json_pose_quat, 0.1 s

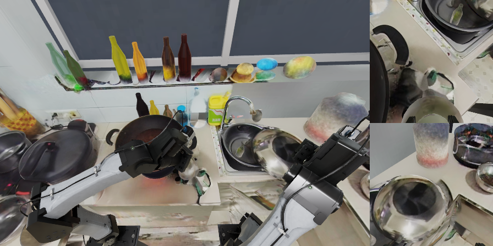R 144 -453 399, 57 -70 -43, -77 -64 0, 69. L 218 -45 293, 51 -48 -72, -63 -78 7, 28. Camera -104 -49 812, 69 1 -72, -1 -100 -3
{"right": {"position": [0.144, -0.453, 0.399], "rotation": [0.229, 0.766, -0.359, 0.482], "gripper": 0.069}, "left": {"position": [0.218, -0.045, 0.293], "rotation": [0.157, 0.878, -0.296, 0.342], "gripper": 0.028}}

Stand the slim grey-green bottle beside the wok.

{"right": {"gripper": 0.070}, "left": {"position": [0.215, -0.057, 0.270], "rotation": [0.173, 0.853, -0.338, 0.359], "gripper": 0.014}}
